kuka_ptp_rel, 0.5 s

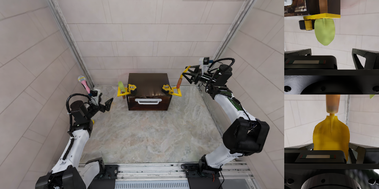R joints -9 99 86 18 -66 5, 473 -221 409, 54 84 3, -84 54 0, 67. L joints 15 63 37 19 41 6, 369 283 288, 89 -45 -10, 46 89 3, 86. Camera -51 60 811, 64 -1 -77, -1 -100 0

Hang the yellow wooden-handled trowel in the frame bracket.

R: PTP_REL {A1 0.26, A2 1.45, A3 -4.25, A4 8.52, A5 0.43, A6 1.08}
R: GRIP(26.9)
L: GRIP(86.8)
